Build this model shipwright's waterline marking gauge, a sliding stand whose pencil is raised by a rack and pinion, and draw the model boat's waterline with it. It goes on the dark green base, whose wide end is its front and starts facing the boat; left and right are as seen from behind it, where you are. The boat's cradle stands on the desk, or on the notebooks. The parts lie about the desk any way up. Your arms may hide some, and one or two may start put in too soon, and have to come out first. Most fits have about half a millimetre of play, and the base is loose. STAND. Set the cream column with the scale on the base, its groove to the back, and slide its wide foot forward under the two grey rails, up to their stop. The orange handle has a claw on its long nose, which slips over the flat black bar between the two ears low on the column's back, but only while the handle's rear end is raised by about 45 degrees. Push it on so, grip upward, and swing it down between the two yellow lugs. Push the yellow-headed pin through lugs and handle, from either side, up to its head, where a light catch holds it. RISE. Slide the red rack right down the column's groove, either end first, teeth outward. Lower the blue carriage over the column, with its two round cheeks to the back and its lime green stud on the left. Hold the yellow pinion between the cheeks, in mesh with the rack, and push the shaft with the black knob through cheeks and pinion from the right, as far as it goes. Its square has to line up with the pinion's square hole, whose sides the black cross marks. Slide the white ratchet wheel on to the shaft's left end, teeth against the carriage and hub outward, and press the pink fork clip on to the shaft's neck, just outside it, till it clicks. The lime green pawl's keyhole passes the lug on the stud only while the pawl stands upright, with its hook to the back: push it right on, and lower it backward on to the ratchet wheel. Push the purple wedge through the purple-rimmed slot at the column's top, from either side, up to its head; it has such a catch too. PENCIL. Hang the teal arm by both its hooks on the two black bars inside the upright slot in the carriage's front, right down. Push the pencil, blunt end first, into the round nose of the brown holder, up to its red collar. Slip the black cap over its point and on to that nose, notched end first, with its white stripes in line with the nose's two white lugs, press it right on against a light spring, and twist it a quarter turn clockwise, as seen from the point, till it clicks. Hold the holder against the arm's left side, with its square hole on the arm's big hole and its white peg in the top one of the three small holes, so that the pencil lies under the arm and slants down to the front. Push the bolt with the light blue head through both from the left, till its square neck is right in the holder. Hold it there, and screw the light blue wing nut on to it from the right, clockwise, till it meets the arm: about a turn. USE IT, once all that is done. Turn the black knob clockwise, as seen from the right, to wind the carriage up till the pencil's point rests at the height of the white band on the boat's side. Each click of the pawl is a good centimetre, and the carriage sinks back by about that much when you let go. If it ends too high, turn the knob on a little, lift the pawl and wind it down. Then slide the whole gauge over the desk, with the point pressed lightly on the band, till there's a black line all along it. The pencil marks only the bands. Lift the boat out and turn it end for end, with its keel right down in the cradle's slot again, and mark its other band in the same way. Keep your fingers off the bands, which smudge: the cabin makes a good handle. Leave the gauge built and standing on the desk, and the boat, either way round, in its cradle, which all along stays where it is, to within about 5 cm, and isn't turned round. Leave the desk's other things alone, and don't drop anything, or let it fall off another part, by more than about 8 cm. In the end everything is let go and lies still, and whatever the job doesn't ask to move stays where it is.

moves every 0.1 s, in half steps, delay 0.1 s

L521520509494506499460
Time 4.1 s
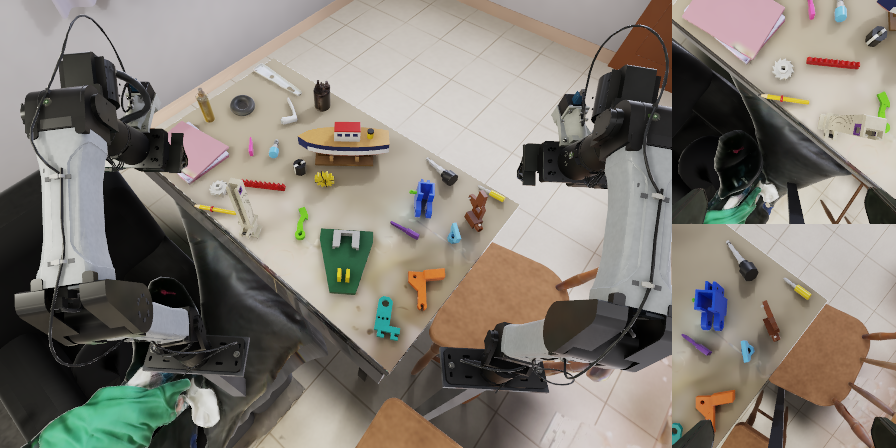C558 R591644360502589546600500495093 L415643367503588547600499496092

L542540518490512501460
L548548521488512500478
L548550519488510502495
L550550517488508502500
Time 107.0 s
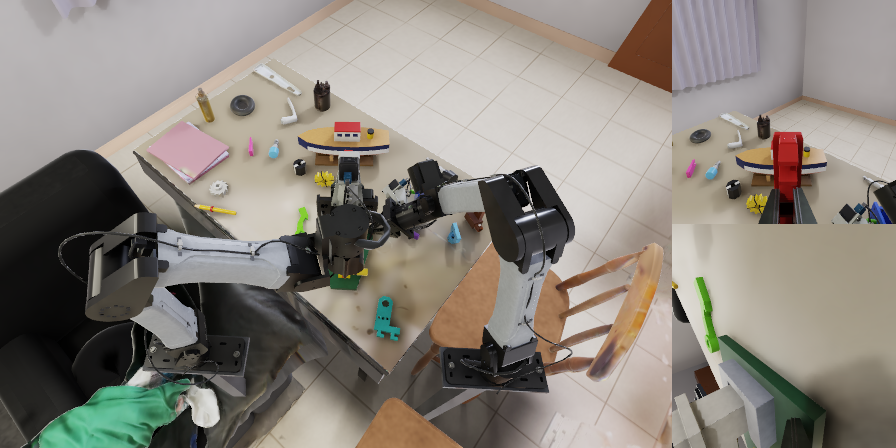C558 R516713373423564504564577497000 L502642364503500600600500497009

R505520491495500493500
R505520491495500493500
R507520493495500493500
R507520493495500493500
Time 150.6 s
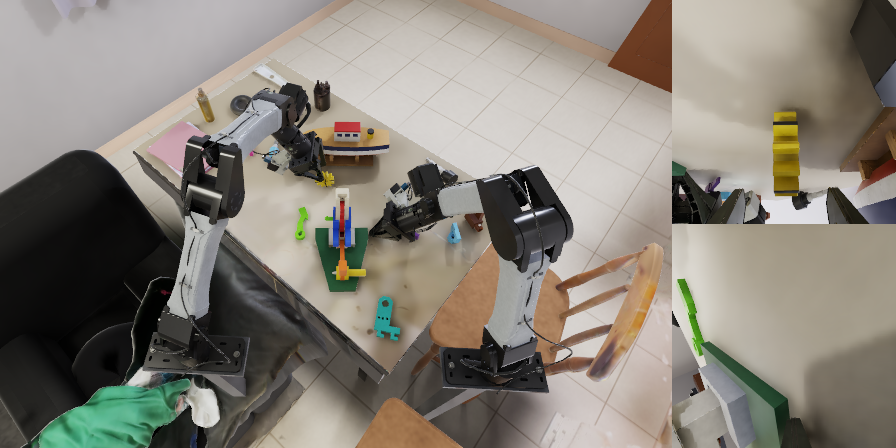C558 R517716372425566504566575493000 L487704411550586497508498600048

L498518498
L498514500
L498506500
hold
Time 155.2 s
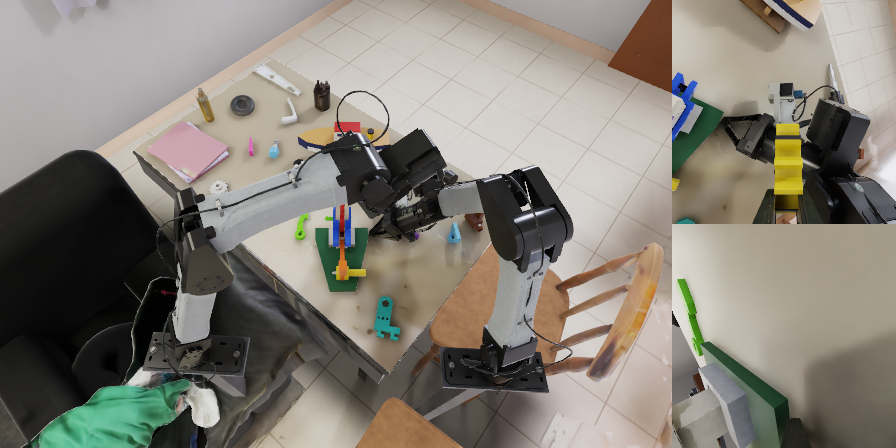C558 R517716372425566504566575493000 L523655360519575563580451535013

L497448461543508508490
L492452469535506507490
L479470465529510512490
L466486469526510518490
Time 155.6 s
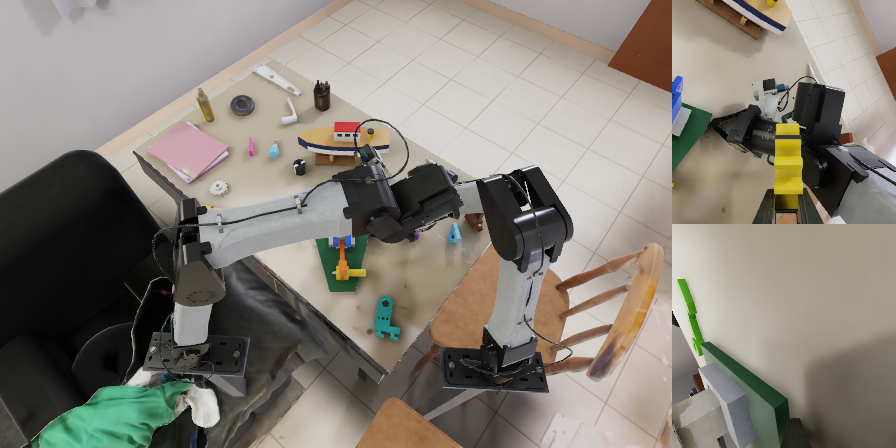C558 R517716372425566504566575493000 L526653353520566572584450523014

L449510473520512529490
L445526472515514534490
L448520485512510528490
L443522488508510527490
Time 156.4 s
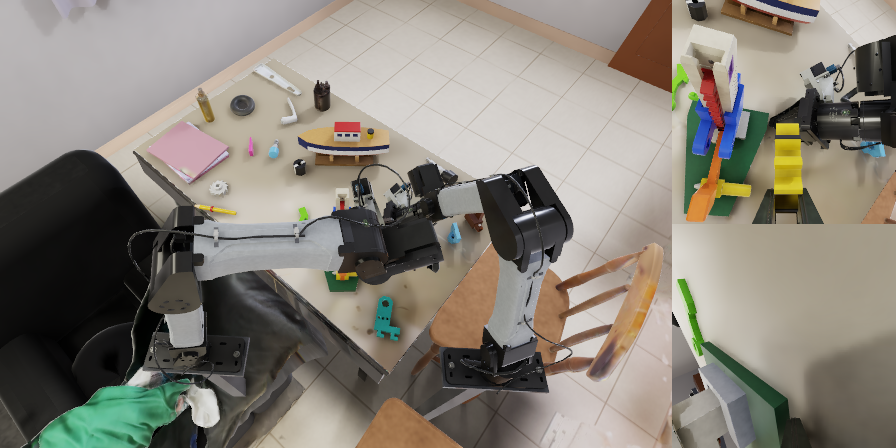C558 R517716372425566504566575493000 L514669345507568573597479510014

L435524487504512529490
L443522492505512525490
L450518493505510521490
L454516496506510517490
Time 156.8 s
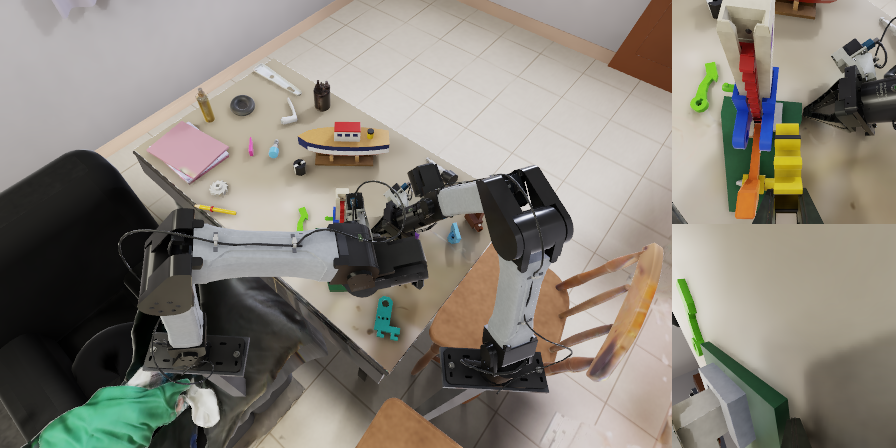C558 R517716372425566504566575493000 L506677343500570572600495505014

L464508499504508513490
L471500506505506507490
L476498511506506503490
L478498513506504501490
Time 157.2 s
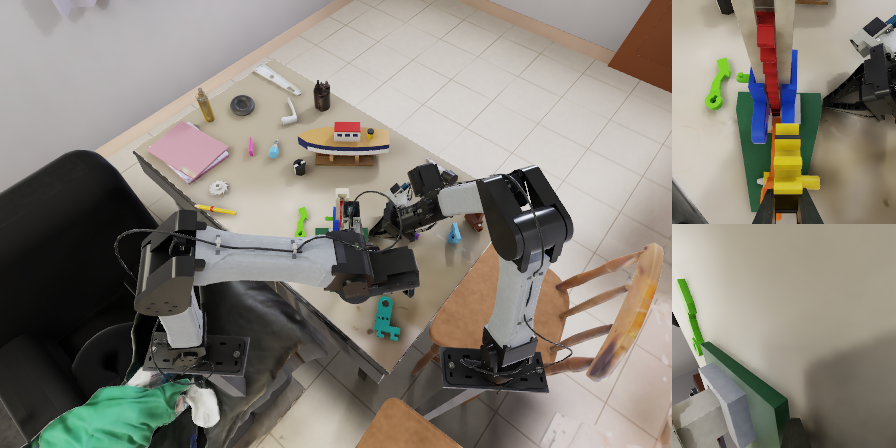C558 R517716372425566504566575493000 L503681342498570572600500503014

L476498513506504503490
L478496515506502503490
L475496519
L477496519
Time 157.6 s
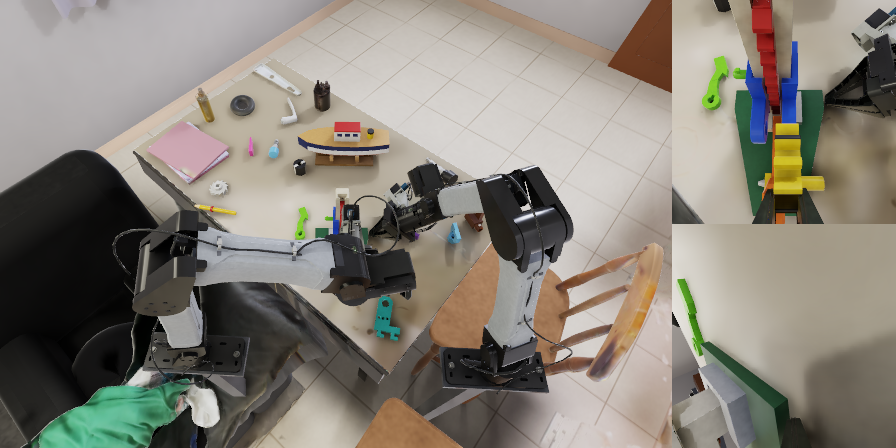C558 R517716372425566504566575493000 L503684343498570572600501501014

L476492515
L478486511
L481484509
L482484512
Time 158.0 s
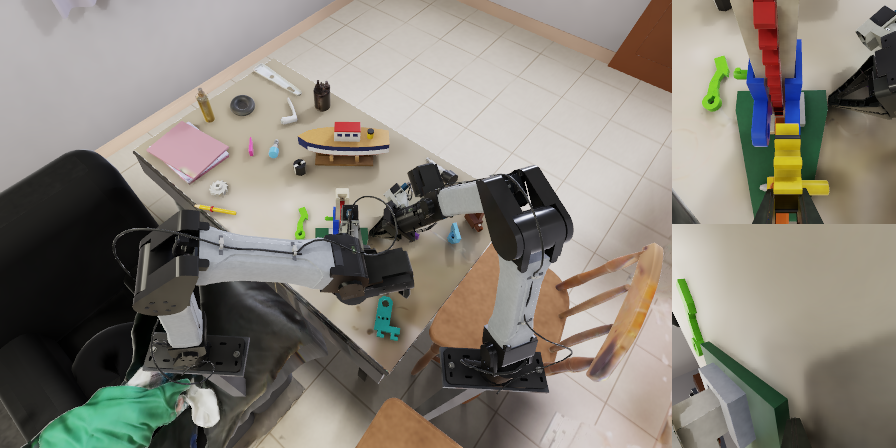C558 R517716372425566504566575493000 L502685343498570572600502501014

L482484512
L486484510
L491490507
L495496503
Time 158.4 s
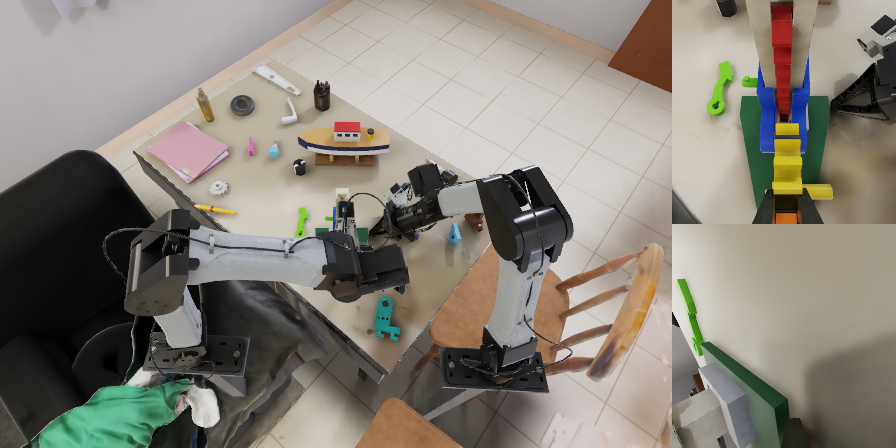C558 R517716372425566504566575493000 L500683344499569573600501501014

hold
hold
hold
hold
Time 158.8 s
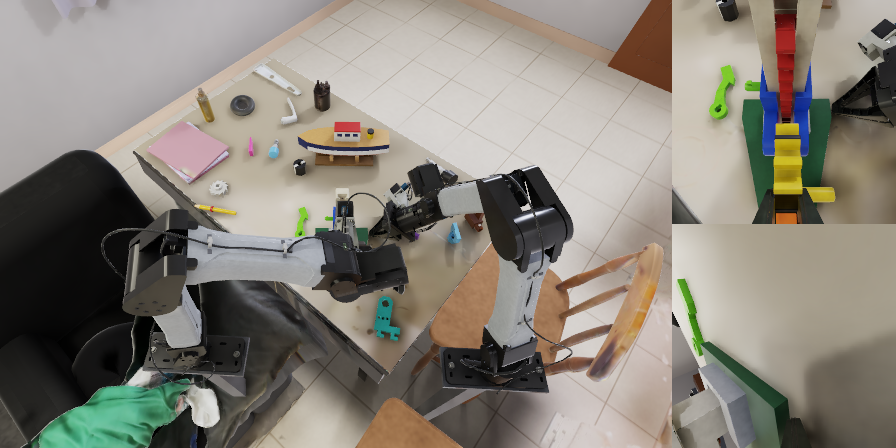C558 R517716372425566504566575493000 L500683345498568573600502501014

L498506502
L497510506500502500490
L495512505
L495506503
hold
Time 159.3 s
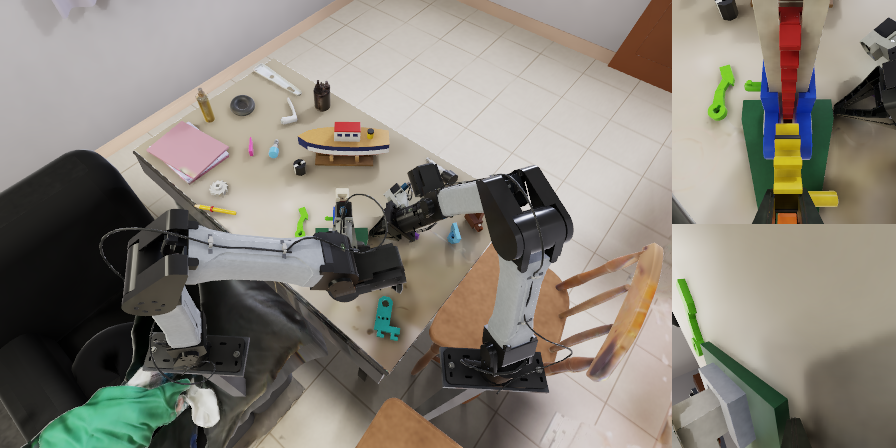C558 R517716372425566504566575493000 L499685346498568574600502500014

hold
hold
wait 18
L500500500500502498490
L500502500
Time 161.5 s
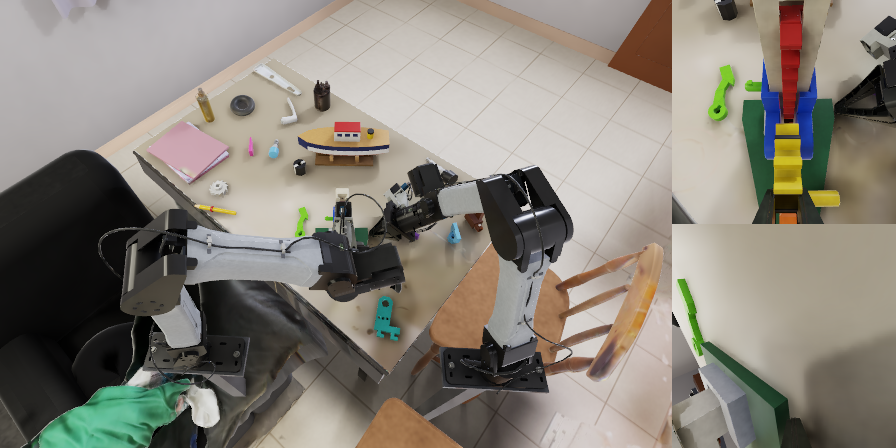C558 R517716372425566504566575493000 L499684345500568573600501500014

hold
hold
hold
hold
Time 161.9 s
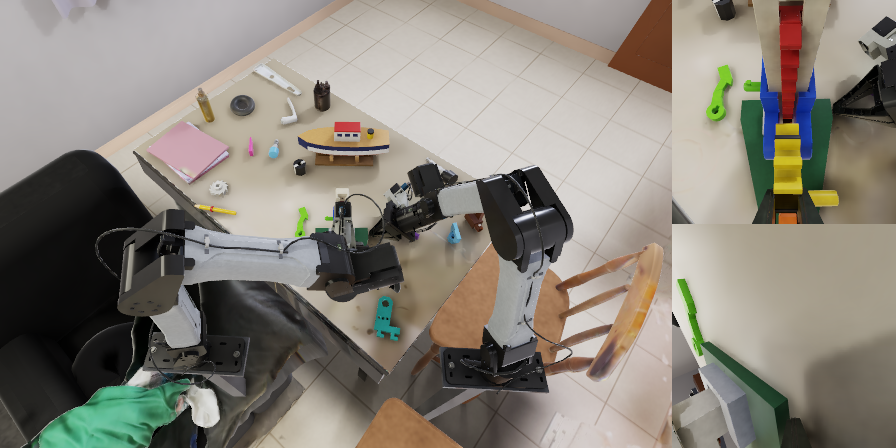C558 R517716372425566504566575493000 L499685345500568573600501499014

hold
hold
hold
hold
hold
hold
L502500500
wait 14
L502502502
L500504502
L500506502
L500508502
L497510504
L497514506
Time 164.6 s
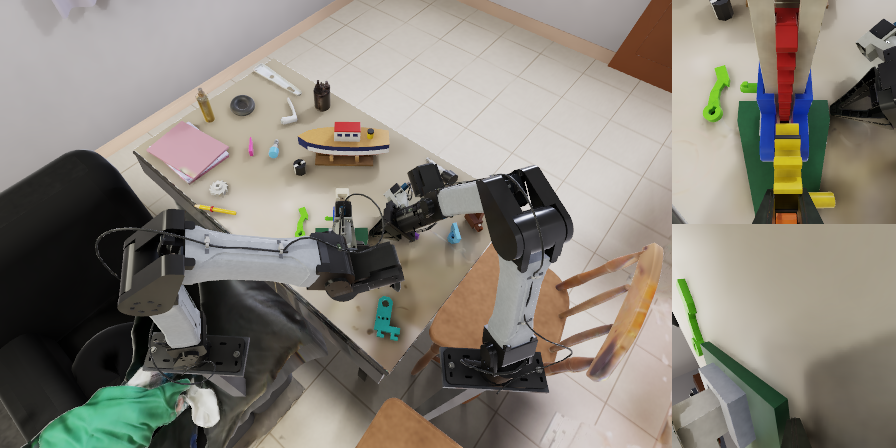C558 R517716372425566504566575493000 L500684346501568574600499499014

L495514503
L492516499
L492516499499500506490
L492516497499500506490
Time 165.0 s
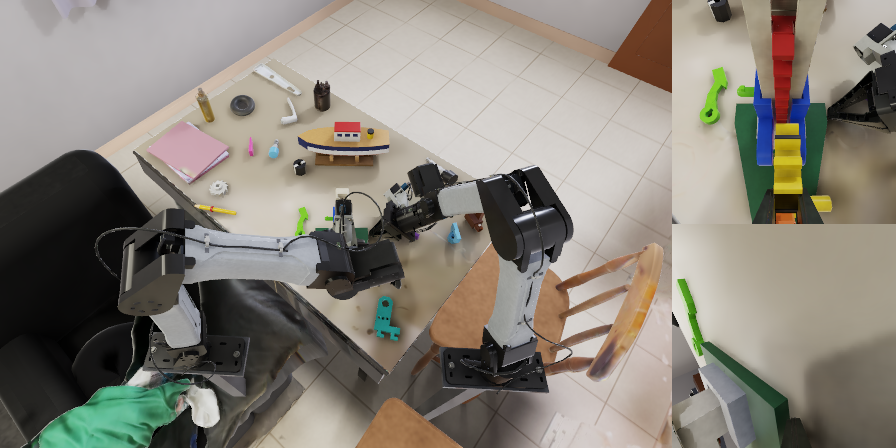C558 R517716372425566504566575493000 L500684347502567574600498499014

L492516497499500506490
L492516499499500506490
L492514499
L492514497
L494514497
L496512497
L497512495
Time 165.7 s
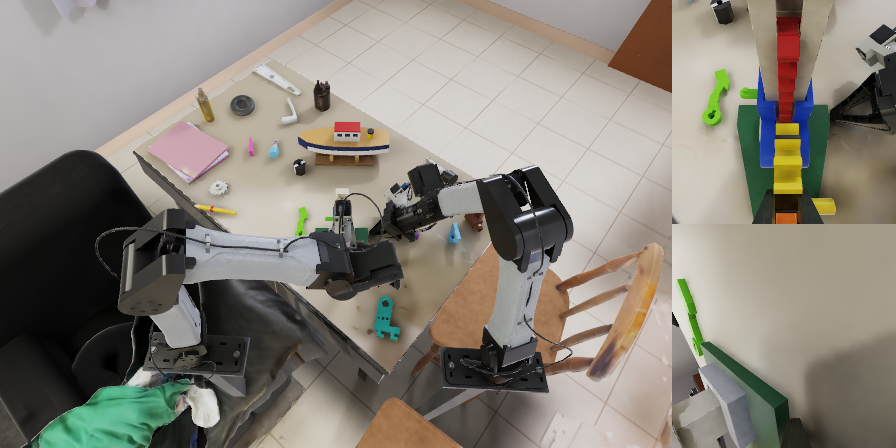C558 R517716372425566504566575493000 L500685347500567575600500500014

L499508496
L502492500
L502490500
L502490502
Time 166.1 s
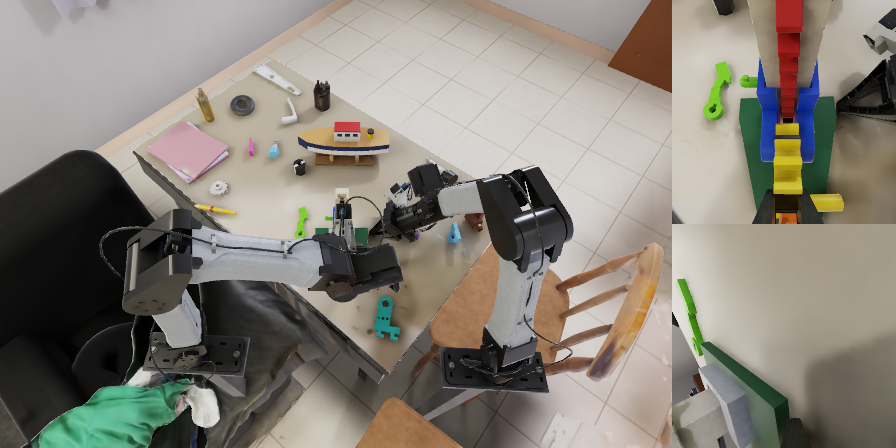C558 R517716372425566504566575493000 L499687346499568573600502499014

L502490502
L502490502
L502490500
L502490502
L504490503
L501496504
L501500506502502498490
L499506510
L496510512504502501490
L492514511
L493512509
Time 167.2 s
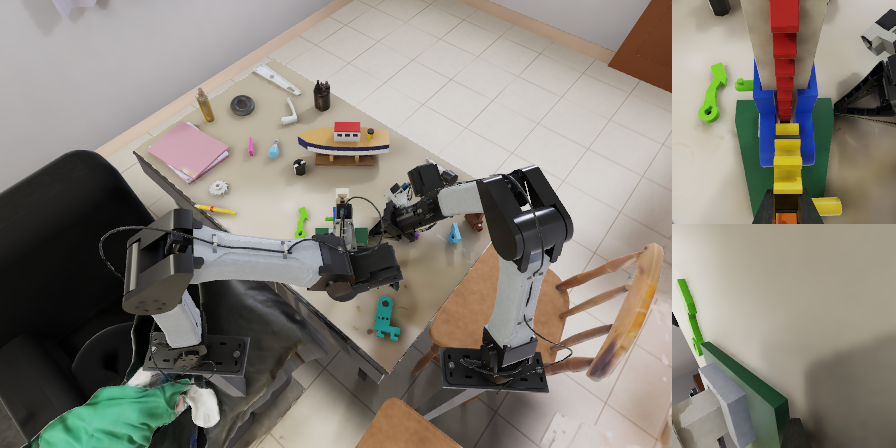C558 R517716372425566504566575493000 L500689347501568574600501498014

L493508509
L493504507
L495504507
L495504505
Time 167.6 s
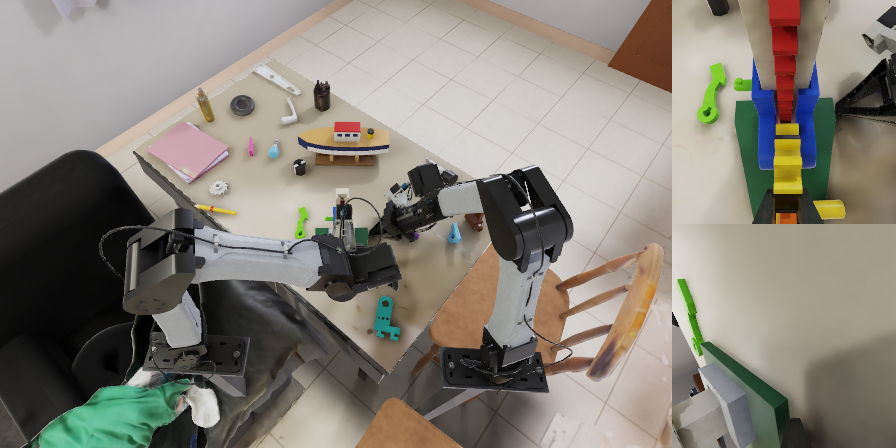C558 R517716372425566504566575493000 L500689348501568574600501498014

L495504505
L495502503
L495500503
hold
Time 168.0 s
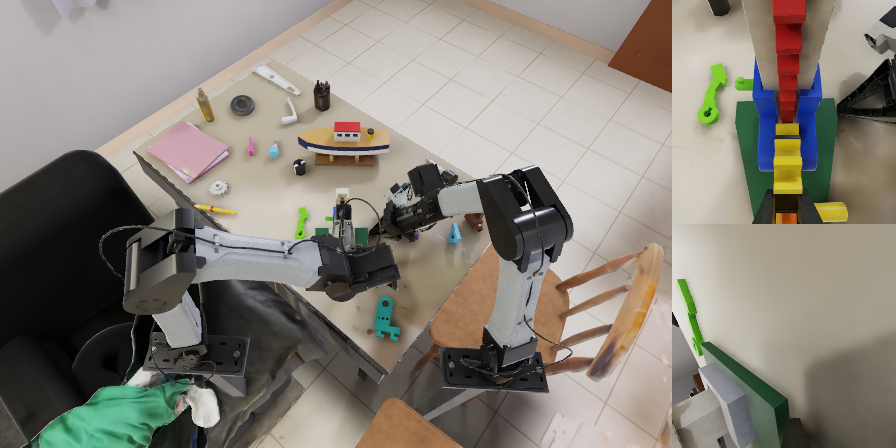C558 R517716372425566504566575493000 L499690348501567574600501498014

hold
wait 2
L500506502
L500512502
L500512500
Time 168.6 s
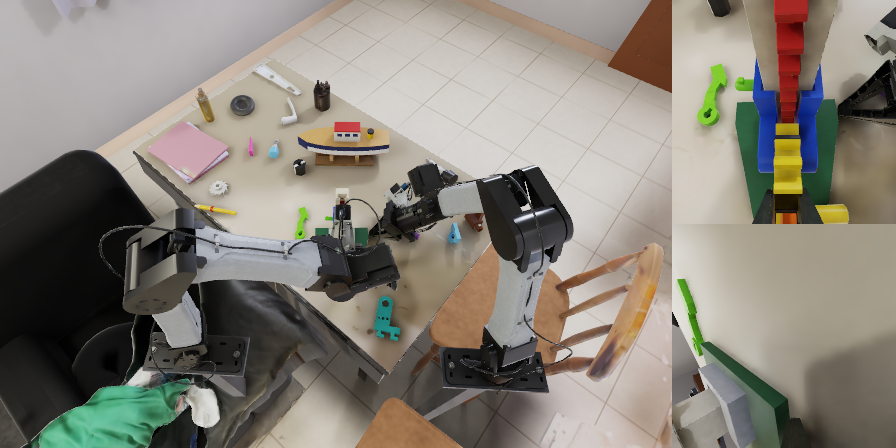C558 R517716372425566504566575493000 L499690348501567575600501498014

L500516500
L500520502502502502490
L500520500
L500514502
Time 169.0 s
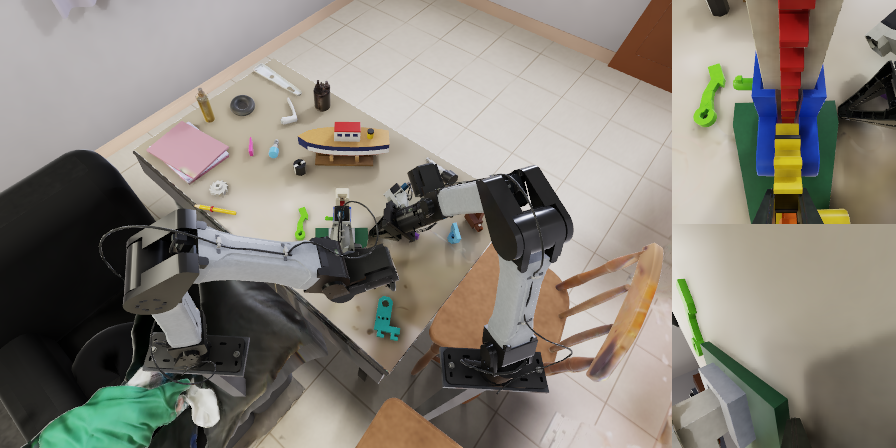C558 R517716372425566504566575493000 L499692349502566575600500498014

L502512502
L501512504
L501510506
L501510506
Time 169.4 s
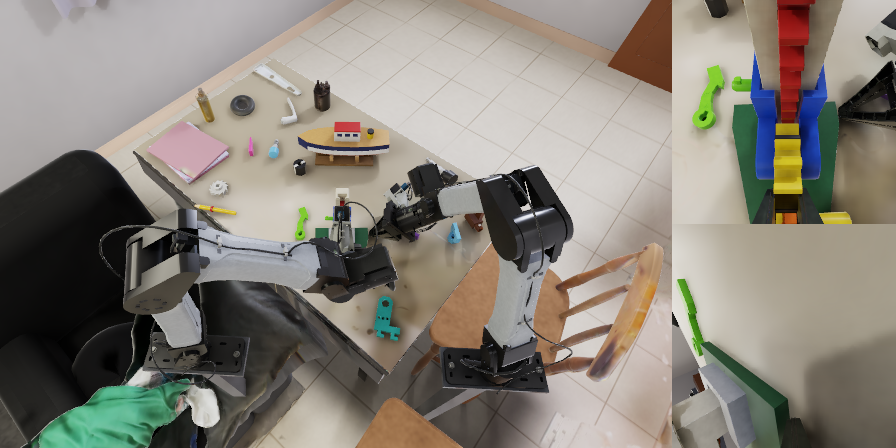C558 R517716372425566504566575493000 L499692350502565576600500497014

L501512506
L501512506
L501512506
L501512504
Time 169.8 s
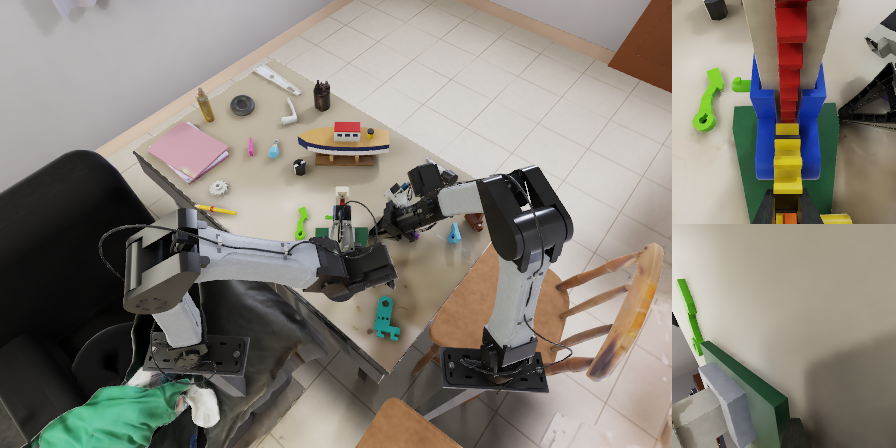C558 R517716372425566504566575493000 L499692350502565576600501497014

L501512504
L501512504
L500512502
L500512500
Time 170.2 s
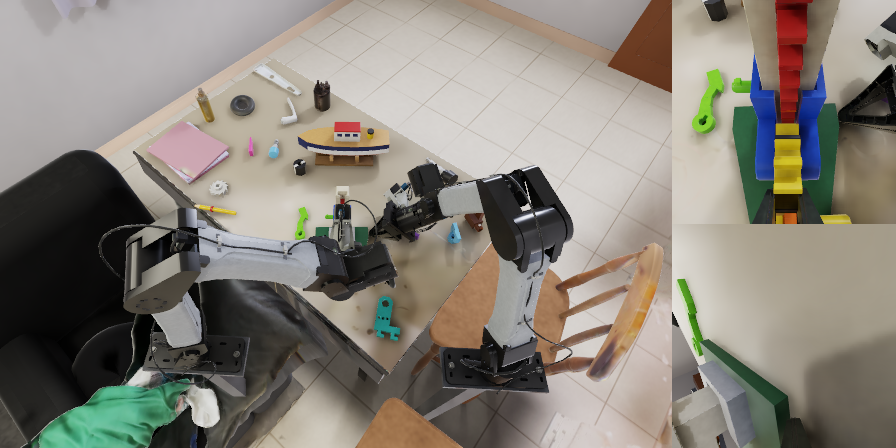C558 R517716372425566504566575493000 L499692351502565576600500497014

L500512500
L500512500
L500512498
L501512496
L501510496
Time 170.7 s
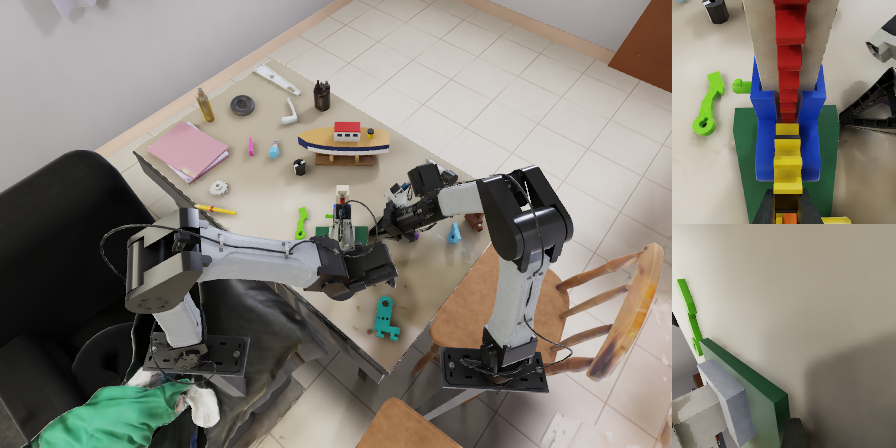C558 R517716372425566504566575493000 L499692351501564577600501498014

L501510496
L501510496
L501506494494500501490
L499502492492502501490
L501506494492502499490
L503510494492502499490
L501510494492502499490
L501510494492502499490
L501510494492502499490
L501510494492500499490
L501510494492500499490
L501510494492500499490
L501510494492502499490
L501508494494500499490
L501508494494500499490
L501508494494500499490
L501508494494500499490
L501508494494500499490
L501508494494500499490
L501500494494500499490
L499492494492500499490
L503492492486500498490
L503492492480500497490
L503496494474500496490
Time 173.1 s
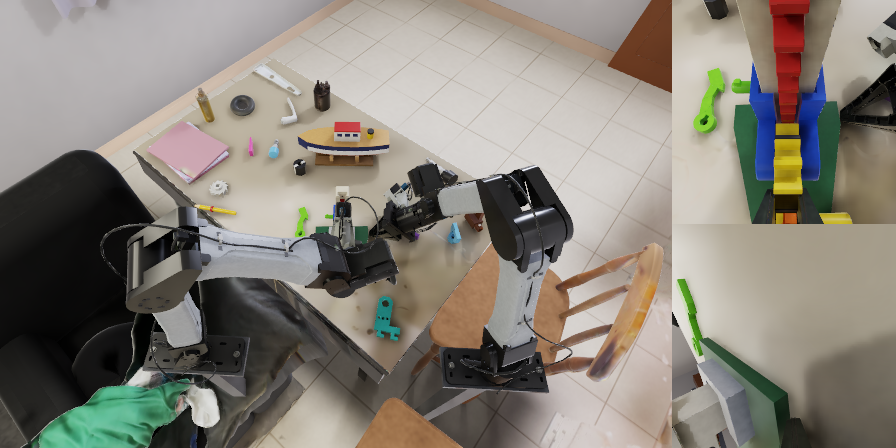C558 R517716372425566504566575493000 L499691351501568573600502497014

L503500496470502498490
L503502494476502499490
L503506492484502500490
L501508490490502501490
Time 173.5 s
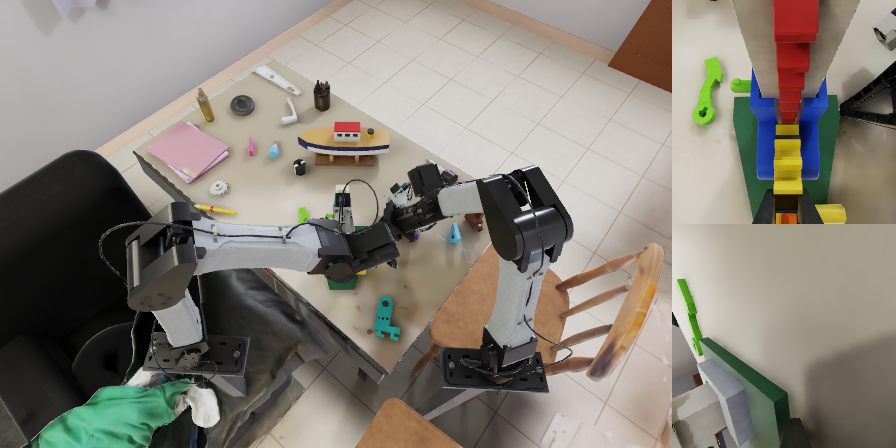C558 R517716372425566504566575493000 L499690352501575566600500499014

L501508490492502501490
L501508490494504501490
L501508492494504501490
L501508492494502501490
L499508490494502501490
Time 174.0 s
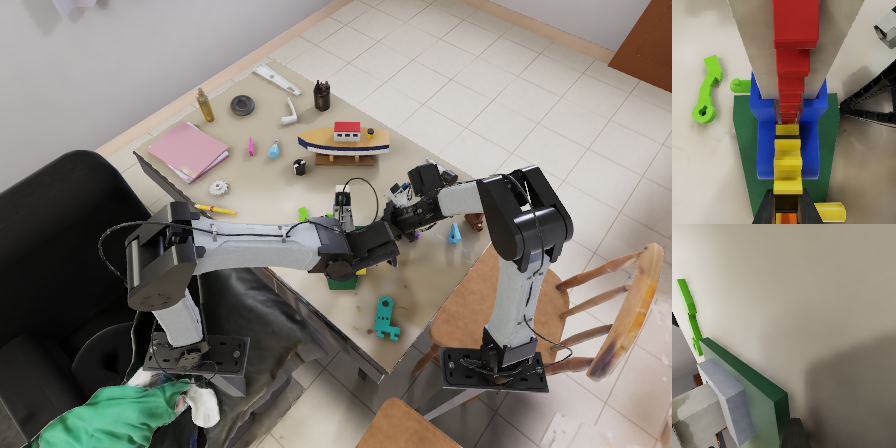C558 R517716372425566504566575493000 L499690352501576566600500498014

L499508490494502501490
L499508490494502501490
L501508490494502501490
L501508492494502501490
L501508492494502499490
L501508490494502499490
L499508490494502501490
L499508490494502501490
L499508490494502501490
L499508490494502501490
L499508492494502501490
L501508492494502501490
L499508490494502501490
L501508490494502501490
L501508492494502501490
L501508492494502501490
L501508492494502501490
L501508492494502499490
L501508492494502499490
L499508490494502501490
L499508490494502501490
L499508490494502501490
L499508490494502501490
L499508492494502501490
L501508492494502501490
L501508490494502501490
L501508492494502501490
L501508492494502501490
L501508492494502501490
L501508492494502501490
L501508492494502499490
L501508492494502499490
L499508490494502501490
L499508490494502501490
L499508490494502501490
L499508492494502501490
L499508492494502501490
L499508492494502501490
L499508490494502501490
L499508490494502501490
L501508492494502501490
L504510488498504500490
L504512484502504500490
L502516482504504503490
L503518480508504503490
L503520480510504503490
